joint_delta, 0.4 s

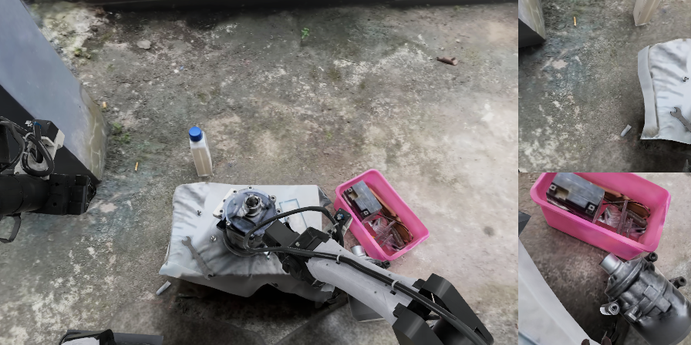R joints 47 101 60 -57 45 83, 272 -193 309, 45 -54 -71, -60 -77 21, 5. L joints 12 77 99 -84 6 12, 274 355 549, 49 1 -87, -1 -100 -2, 92. Camera 37 -3 1085, 49 1 -87, 6 -100 2

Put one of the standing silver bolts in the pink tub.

R216517442712378164495
